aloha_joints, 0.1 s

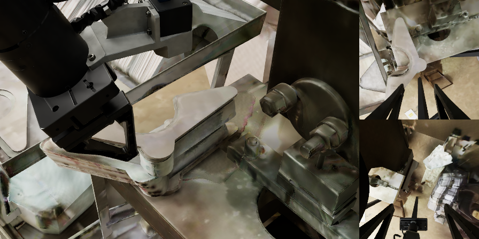R joints -12 78 99 -84 -6 -11, 279 -352 303, 47 1 -88, 1 -100 -1, 93. L joints -28 69 51 -47 6 8, 236 166 119, 31 -29 -91, -61 -79 4, 57. Camera -26 -47 460, 62 34 -70, 49 -87 0
[-0.481, 1.210, 0.884, -0.825, 0.112, 0.147, 0.61, -0.210, 1.357, 1.724, -1.457, -0.108, -0.192, 1.00]

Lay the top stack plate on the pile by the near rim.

[-0.534, 1.209, 0.856, -0.705, 0.027, 0.041, 0.61, -0.210, 1.357, 1.724, -1.457, -0.108, -0.192, 1.00]
